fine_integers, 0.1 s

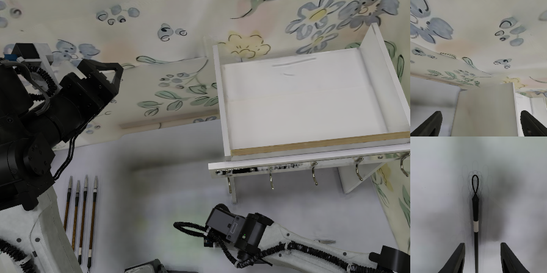R 117 -6 46, 10 -1 -100, 99 6 10, 42. L 325 253 455, 83 -23 -51, 19 -74 64, 88. Camera 38 5 881, 40 14 -91, 5 -99 -13
11697,-641,4595,20982,22312,974,4156,32538,25283,45494,22525,6703,11372,8818

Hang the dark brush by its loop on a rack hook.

11588,-253,3979,21215,22324,917,3570,32538,25295,45500,22532,6712,11383,8901
